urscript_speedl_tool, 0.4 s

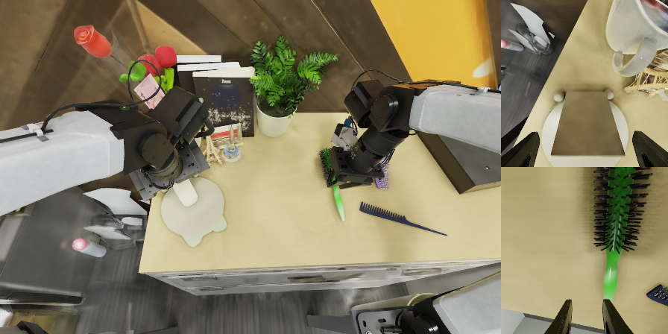R 215 489 257, -18 98 -7, 98 18 0, 30. L -148 461 260, -11 93 34, 86 -8 51, 90. Camera 556, 3 85 52, 100 -3 0

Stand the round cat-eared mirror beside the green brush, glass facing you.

speedl(in_tool([0.000, 0.001, -0.001, 0.01, 0.00, -0.01]), a=5) # right
rq_move(172) # right
speedl(in_tool([0.000, 0.001, -0.001, 0.00, 0.00, 0.00]), a=5) # left
rq_move(7) # left
